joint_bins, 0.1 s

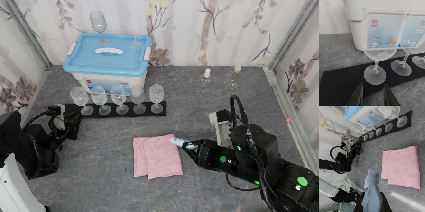R joints 42 51 41 -21 -11 54, 209 -74 220, 50 70 -51, 15 -65 -74, 21. L joints 18 123 28 80 36 5, 416 348 43, 94 -29 -21, -28 -96 6, 32. Camera -6 -2 712, 58 2 -81, 2 -100 -1

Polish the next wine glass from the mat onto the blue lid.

128 128 128 128 128 128 0 125 132 135 127 127 128 89
